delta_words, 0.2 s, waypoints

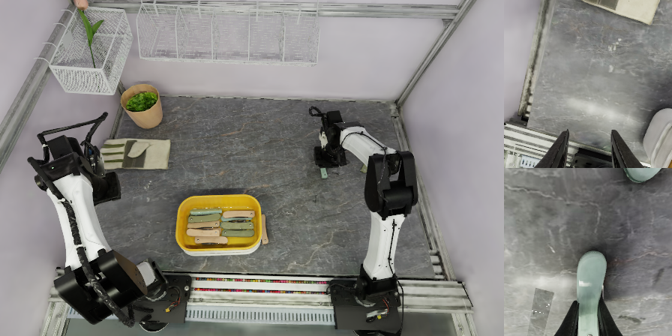R 281 916 517, -1 99 10, 100 0 3, 19. L -377 744 319, -7 97 23, 96 0 29, 40. Camera 936, 2 88 48, 100 -2 0

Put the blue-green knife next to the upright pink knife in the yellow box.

R left 1 up 11 near 3 tipaway 0 close 15 L tipaway 0 close 1
